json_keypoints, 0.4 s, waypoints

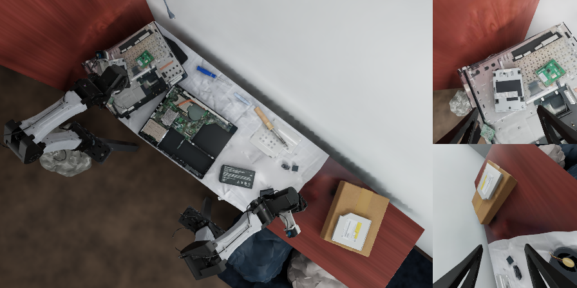R 309 -540 138, 29 -70 -65, -67 34 -66, 70. L 300 339 143, 39 42 -82, 68 -73 -5, 95. Camera 282 -170 1265, 3 2 -100, 59 -81 0
{"right": {"points": [273.3, -456.4, 216.5, 338.6, -555.5, 168.3, 278.6, -525.4, 108.7]}, "left": {"points": [253.1, 288.4, 241.6, 339.0, 297.1, 140.4, 260.6, 380.6, 146.0]}}

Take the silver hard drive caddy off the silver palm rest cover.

{"right": {"points": [247.3, -351.1, 202.0, 326.3, -427.4, 131.3, 229.7, -424.6, 95.4]}, "left": {"points": [260.6, 290.5, 227.5, 353.7, 309.6, 134.4, 268.2, 385.9, 135.2]}}
